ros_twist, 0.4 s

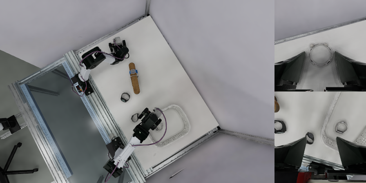R 310 -192 180, 52 19 -83, 34 -94 0, 85. L 406 474 18, 30 91 -27, 95 -32 0, 84. Camera 246 -106 1397, 7 10 -99, 86 -51 1

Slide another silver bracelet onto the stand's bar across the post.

right_twist: {linear: {x: 0.001, y: 0.001, z: 0.000}, angular: {x: 0.00, y: 0.00, z: 0.00}}
right_gripper: {position: 0.085}
left_twist: {linear: {x: -0.001, y: 0.000, z: 0.000}, angular: {x: -0.01, y: 0.00, z: 0.00}}
left_gripper: {position: 0.054}
